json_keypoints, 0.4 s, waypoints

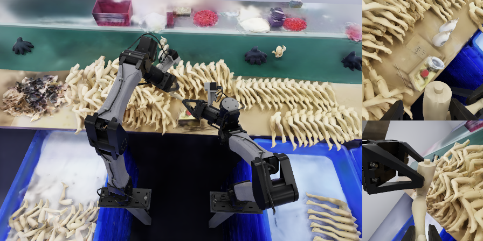R 324 -10 249, 50 86 -3, 58 -36 -73, 16. L 386 48 273, 26 -58 -77, -67 -69 29, 50. Camera -192 -5 951, 52 1 -85, 4 -100 1
{"right": {"points": [263.2, -113.9, 253.0, 313.3, -3.8, 262.1, 333.9, -16.8, 236.0]}, "left": {"points": [355.1, 116.9, 365.7, 363.2, 23.8, 282.8, 409.7, 71.8, 262.8]}}

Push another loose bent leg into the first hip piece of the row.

{"right": {"points": [263.2, -115.0, 252.5, 317.8, -7.7, 256.4, 329.3, -14.9, 241.6]}, "left": {"points": [351.8, 112.5, 365.2, 360.2, 18.3, 283.3, 407.9, 66.0, 263.5]}}
